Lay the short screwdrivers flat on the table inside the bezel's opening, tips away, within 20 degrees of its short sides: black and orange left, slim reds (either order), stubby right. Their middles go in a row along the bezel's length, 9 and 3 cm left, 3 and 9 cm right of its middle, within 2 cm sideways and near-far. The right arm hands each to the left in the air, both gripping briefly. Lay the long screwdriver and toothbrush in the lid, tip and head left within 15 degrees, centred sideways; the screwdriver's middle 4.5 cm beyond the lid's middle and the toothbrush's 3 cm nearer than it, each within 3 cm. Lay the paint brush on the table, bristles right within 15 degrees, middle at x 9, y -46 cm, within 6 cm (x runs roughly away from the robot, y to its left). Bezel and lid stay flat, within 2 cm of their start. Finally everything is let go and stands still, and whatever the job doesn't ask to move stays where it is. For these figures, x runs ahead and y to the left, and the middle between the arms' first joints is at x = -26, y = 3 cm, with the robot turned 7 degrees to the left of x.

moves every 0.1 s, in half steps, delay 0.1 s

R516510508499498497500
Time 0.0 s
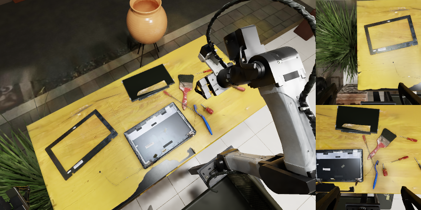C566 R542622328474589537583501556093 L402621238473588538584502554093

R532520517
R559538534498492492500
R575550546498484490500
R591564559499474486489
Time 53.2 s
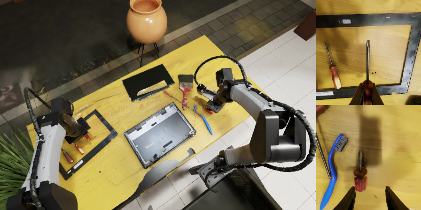C566 R569687335501599515565488575047 L415686298498600509572495570013

L491558486484498501490
L492546485487498500490
L493536483487500500490
L494532486488500501490
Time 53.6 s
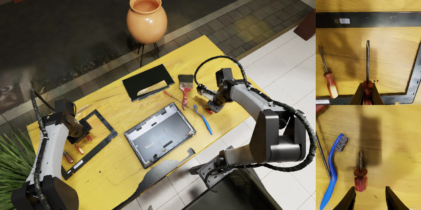C566 R569687335501599515565488575047 L415689298497600508571496570013

L495532484488500501490
L495532484488500501490
L496528486489500499490
L498518487492500498490
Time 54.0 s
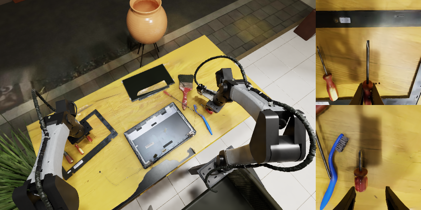C566 R569687335501599515565488575047 L414692297497600505571499570013

L498506492
L497496494
L498494499
L500494500
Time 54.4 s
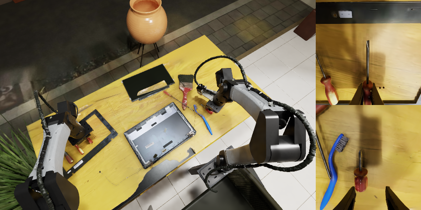C566 R569687335501599515565488575047 L414694295498600502571500571013

L499494502
L501494503
L500494504
L501496503
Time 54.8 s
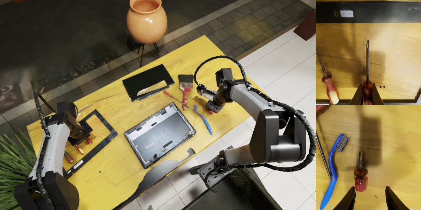C566 R569687335501599515565488575047 L414693296498600502571500571013

hold
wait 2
R501520494493500501500 L504514497498500499490
R503540486484502501500 L507528495494500499490
R501552480479502500500 L509538491492500498490
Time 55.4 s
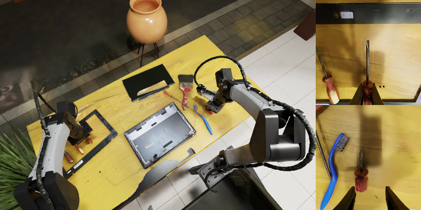C566 R569690334501599511565491576047 L414693296498600502571500571013

R501550480479502500500 L508548489488500496490
R503540486484502501500 L507542490490500497490
R503532490487502500500 L506530492494500499490
R502528492488502501500 L506520497496500500517
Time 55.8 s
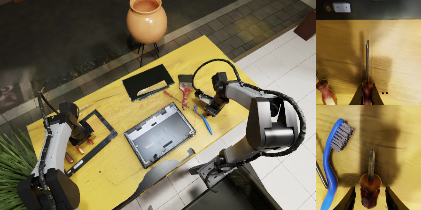C566 R569697330501600499565500576047 L414697295499600499571502571013

R503528490489502499500 L506520497496500500517
R502526492491502500500 L505510498498500499514
R502526488491502500500 L505498503503500499500
R502518492496502500490 L505498503
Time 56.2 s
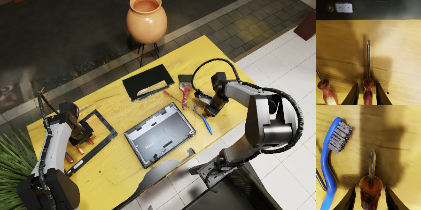C566 R569697330502600498565500576045 L414697294498600499571502571028

R502510496500502500490 L505500503
R500510496499502502477 L505488503
R500500500500500500500 L500500500500500500500
R500500500500500500508
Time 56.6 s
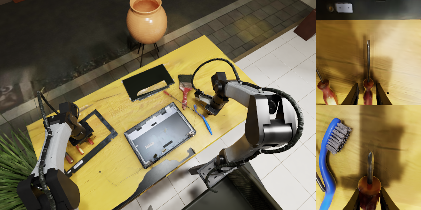C566 R569697331502600499565500576026 L414697294498600499571502571028

R500500500500500500513
R500500500500500500509
hold
hold
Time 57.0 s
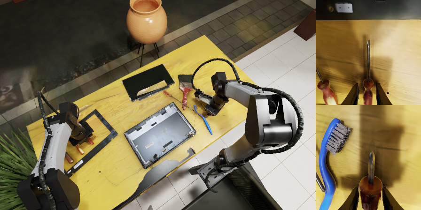C566 R569697331502600499565500576038 L414697294498600499571502571028

R501500498500500500483
R501500498500500500483
R500500500500500500490
R500500500500500500495
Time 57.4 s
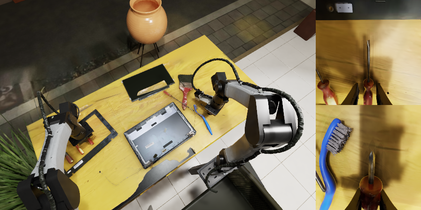C566 R569697331502600499565500576026 L414697294498600499571502571028

R500500500500500500495
R502500501500500500495
R502500501500500500505 L500488500
R500500500 L500478500
R500482500500500500490 L500458500
R500462500 L502438501
R487426495497502505490 L507416499507502490500
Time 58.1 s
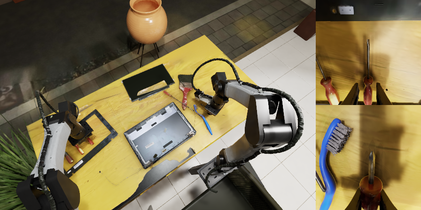C566 R569696330502600496565501576026 L414692295498600499571502571028

R472390497496504512490 L513400498513504480500
R430374488492510528490 L530388498523508465500
R394376469482514543490 L539372503532508456500
R363400443468520556490 L553374507540510451513
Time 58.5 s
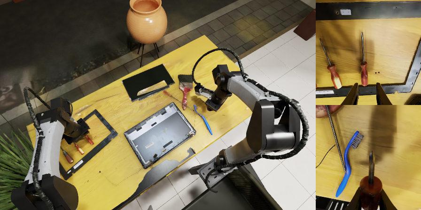C566 R559680330490599494566511574026 L416681295512599507571486569031

R346414432460524563490 L568384513543512448513
R337422432455528569490 L582404516544514446517
R330426437452530574490 L590422514545514445510
R326430444448530577490 L592436519547512446515
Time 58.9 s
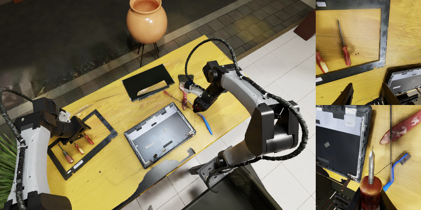C566 R535672320459588477564546562026 L427670296536591522568458561052

R322434447445530579490 L590438527551510446510
R320438450443528578490 L587436537557510449514
R321442453443526578490 L588432542559508448509
R322444460445522575490 L591432546561508449514
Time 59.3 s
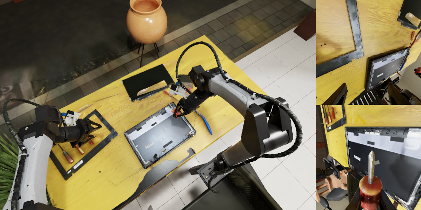C566 R513667311434566464552575541026 L437668297555576534558436551067

R324442468447520574490 L595430548561508449510
R337440479456516567490 L599430552561508449515
R347434489465514563490 L598430554562506451510
R362428500475510557490 L586432555556506457513
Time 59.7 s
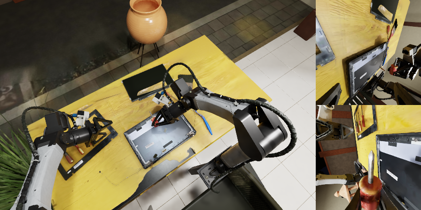C566 R491667303418538458535592515026 L451667301570554546541416536085

R370430497479508552490 L577432555554506463508
R387434492486504544490 L561430555550506470505
R403436492492502536490 L553438546544504473500
R431442498499502531490 L550452542533504481500
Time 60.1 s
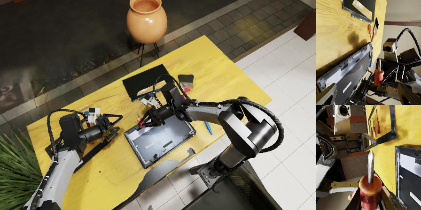C566 R477665300413522457524597502026 L461664308577535554528406521092

R460452511507504526490 L554468540524506488500
R481472519510506519490 L553482537515506492500
R488490519510506515490 L547492531512504495500
R492494516510506512490 L532488530511502497500
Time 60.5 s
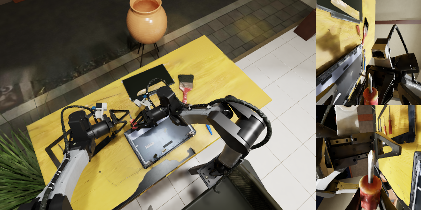C566 R472663300411516456517598501026 L469664312579528554524404516092

R494490515511506510490 L521482529513500498500
R493482517511504510490 L510480523512500499500
R493480517512504511490 L508480515512500499500
R493480517512504511490 L507482513512502499500
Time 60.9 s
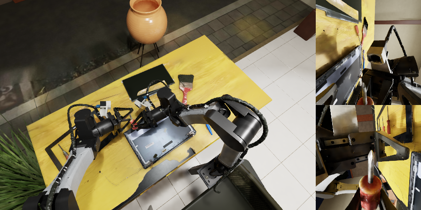C566 R472664300411516457518598500026 L471664314579528555523404515092

R492480516512504511490 L506482510512502499500
R493482514511504510490 L507484508510502498500
R493484512508504506490 L507484508510502498500
R495490509504502505490 L508488506509502500500
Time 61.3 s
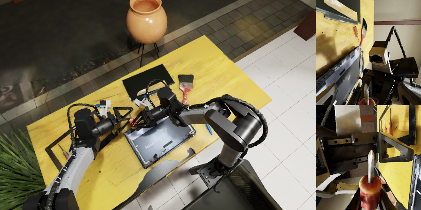C566 R472663300410514458514599503026 L471663315579526556523404513092

R497492505 L504492505506502501500
R495494504 L503494504
R498496504 L499496502
hold
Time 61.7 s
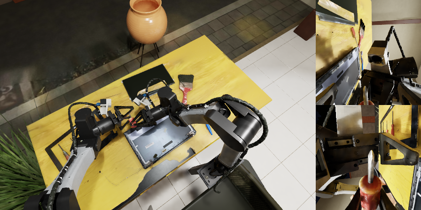C566 R471662301410514458513599505026 L472662316579525556523403511092

hold
hold
L498502495500502500460
L496502491500502500460
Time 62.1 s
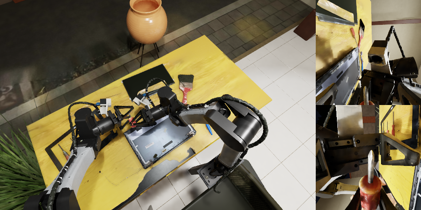C566 R471662301410514458513599505026 L472662316579525556523403510064

L496502491500502500460
L496502491498500499460
L498502490498500499460
L498502490498500499475
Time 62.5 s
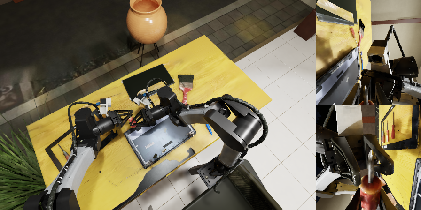C566 R471661301410513458512599505026 L472662316579525556523403510007

L498502490498502499493
L498500490
L500500491
L503500490
L503500490
L502500492
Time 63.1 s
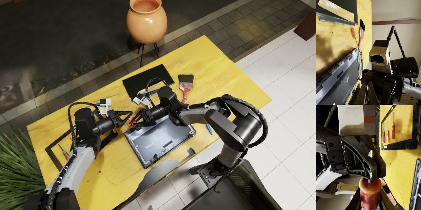C566 R471662301410513458513599505026 L472662316579525556523403511005

L502500492
L502498492
L501498494
L501496494
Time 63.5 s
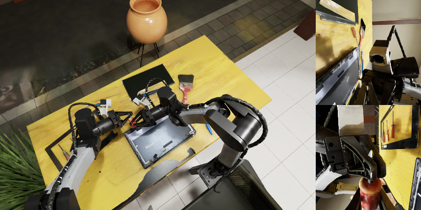C566 R471662301410514458513599505026 L471663315579526556523403512005

R501498503502502501517 L503496495
R501498503502502501517 L503496495
R501498503502502501513 L501496498
L494490511500494500496
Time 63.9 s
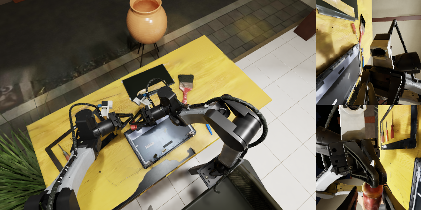C566 R471662302410514459514599503041 L473664313582525552523403510005

R498498495 L492488516502492501496
R498498495 L492488516502492501496
R516494504 L478484507502492501496
R535492514 L463482496502492501496
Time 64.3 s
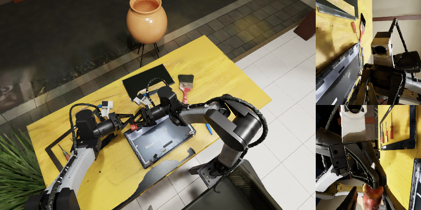C566 R471662302410514459514599504042 L472663313581525553523403511005

R557496546515498490500 L431492498492490516496
R571500571527496478500 L407512496478488533496
R575504589545492463500 L399530499464484551496
R580518588554488449500 L400544492456482563496
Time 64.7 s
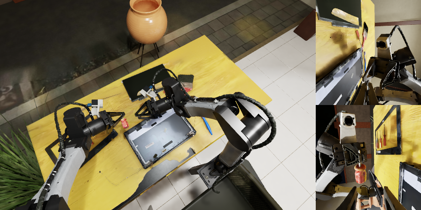C566 R478660316409523466519597515042 L459659316573535558533407515005

R590540582557486431500 L410566477444482568496
R598554588562484417500 L412584469436480570496
R606568590562482408500 L409598467430478572496
R611574577558478404500 L404612467428476573496
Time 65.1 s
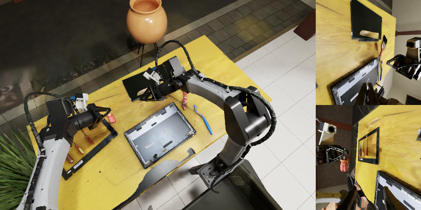C566 R485659335419555480542579545042 L445657317549565558558426534005

R610578558549476404500 L404620463426474572496
R603576557543474405500 L402616459428474573496
R601574569541474409496 L402616462429476574496
R600574580541474411500 L402616464431476574496
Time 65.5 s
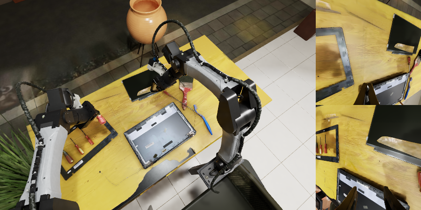C566 R498667350450587496563539567041 L431667317516589542570460559005

R593586567533476416500 L413626463440480561496
R586596552528476422500 L425636458451484546496
R566598521513482437500 L450628458462490530496
R543590500503484452500 L469616468470494518496
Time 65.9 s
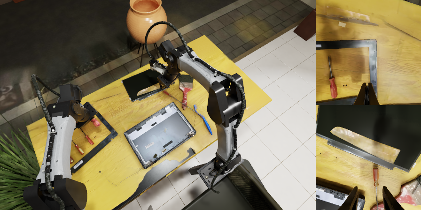C566 R509680361484598509564503577038 L420680315491597524571489569005

R523574487494488468500 L484600478477496510496
R515562481489492478500 L491590484480498508496
R510542481490494485500 L493574483481498506496
R508528481491494491500 L496562482482498504496
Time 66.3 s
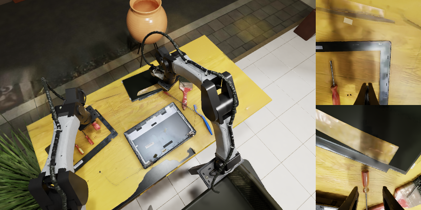C566 R512688361495600508562497579038 L419687314488597520571494570005

R506518480492496494500 L497554480484498505496
R504518480492496494500 L498550483484498505496
R505518478490496493500 L498546483484498505496
R505518478489496494500 L497546480485498503496
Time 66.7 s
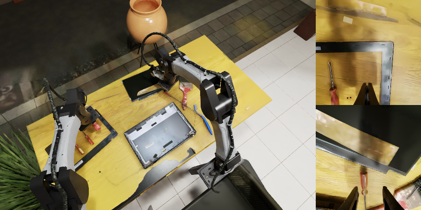C566 R512688361495599509561496579038 L418689314488597519571495570005

R505516478489496494500 L498540483487500502496
R506514480491496495500 L498522487492500502496
R506510485493498496500 L500510491
R503504490 L502508492
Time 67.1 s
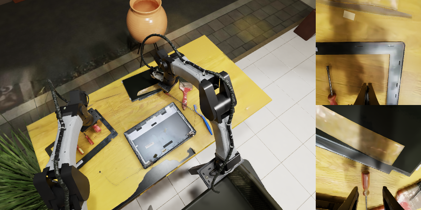C566 R512690359497600506560497580038 L417693313486598515571499571005

L504508493
L504508493
L505506496
L504502497
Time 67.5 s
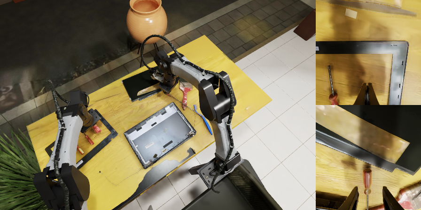C566 R512690359498600505560497580038 L417694312486598514571500571005

R498498504
R498498504
R498498504
R498498504
R498498504
R498498504
R498498504
R498498504
R498496504
R498496504
R498496504
hold
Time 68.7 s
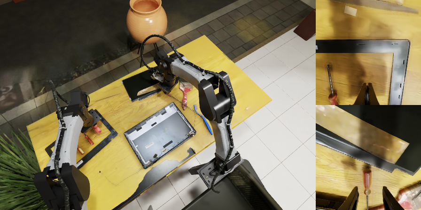C566 R512690359498600505560497580038 L418694312486598514571500571005

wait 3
R502514496496502498500 L503512499496500498496
R502526492493504496500 L506526497494500499496
R504536488491504495500 L507534495492500498496
R505538487490504493500 L506536497494500499496
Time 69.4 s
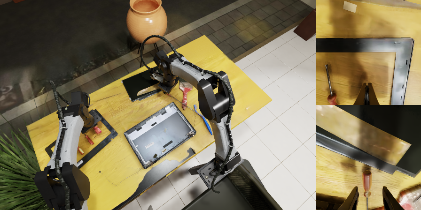C566 R512693359499600503560498580038 L418697311487598511571502570005

R505536487492504494500 L503522499
R505536487492504494500 L503522499
R507534488491504495500 L503522499496498498519
R507538486489504494500 L503522499496498498519
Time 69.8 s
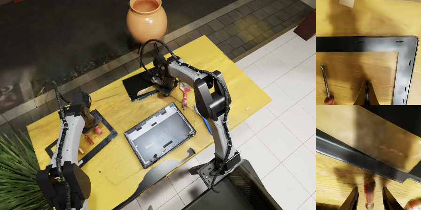C566 R513697357501600499560500580038 L418697311486598511571502570007

R507538488491502495500 L503510504499498497515
R509536487492502494500 L504498509504500497500
R508526489493502496488 L506482506
R506516489496502498488 L509468505
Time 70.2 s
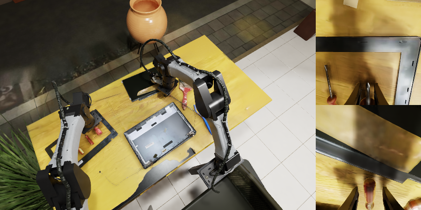C566 R513697358502600499560500580033 L418696311485598510571504571022

R505516491496502498477 L508434502505500498500
R506516492496502498483 L506402501507500499500
R507498490498502499491 L495366493514500503500
R507478490498502499495 L483340484522498505500
